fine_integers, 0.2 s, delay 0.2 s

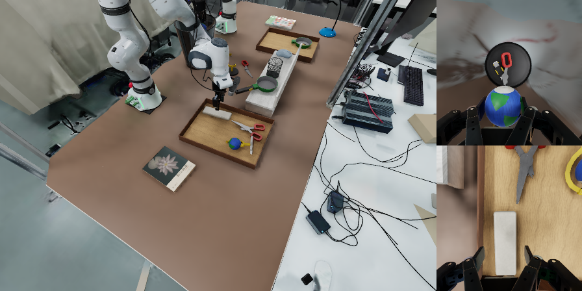R 436 -416 88, 0 0 -100, 15 -99 0, 72. L 73 -6 244, 1 0 -100, -19 98 0, 63. Camera 839 -1129 866, -29 49 -82, 87 49 -1
43592,-41643,8828,-31325,-2384,-54,7184,7298,-558,24439,-2941,31154,-15,6258

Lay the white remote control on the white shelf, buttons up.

44049,-42021,7644,-31342,-2223,-53,7150,7246,-695,24434,-2912,31184,-25,2290
